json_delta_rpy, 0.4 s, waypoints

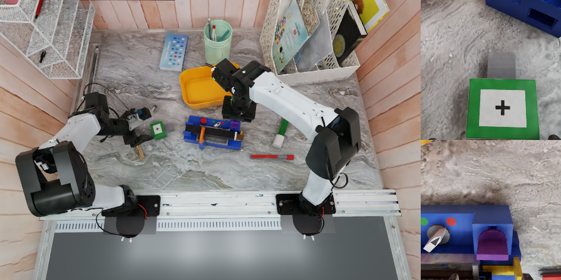R 284 -65 105, 1 1 -100, -18 -98 -1, 44. L 270 253 49, 23 -63 -74, -94 -33 -1, 75. Camera -18 20 808, 30 1 -95, -1 -100 -1

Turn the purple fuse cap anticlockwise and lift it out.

{"right": {"position": {"x": -1.6, "y": 1.3, "z": -33.0}, "rotation": {"roll": -0.2, "pitch": 0.1, "yaw": -0.1}, "grip": 0.50}, "left": {"rotation": {"roll": 0.0, "pitch": 0.1, "yaw": 0.1}}}
